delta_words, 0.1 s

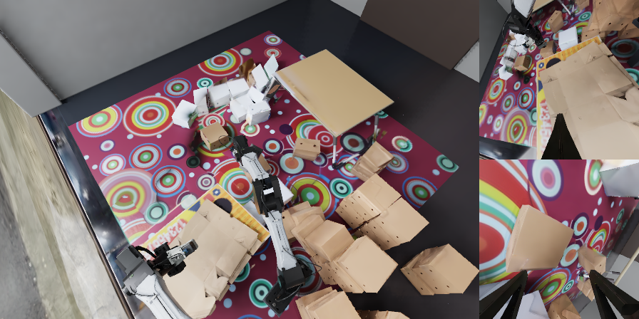R 77 1109 660, 34 83 44, 45 -56 69, 91. L -190 891 181, 43 65 63, 54 37 -75, 0. Camera 1260, 0 86 51, 100 0 0

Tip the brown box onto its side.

R left 18 down 24 away 1 tipnear 2 ccw 4 tipright 1 close 1 L right 0 tipaway 0
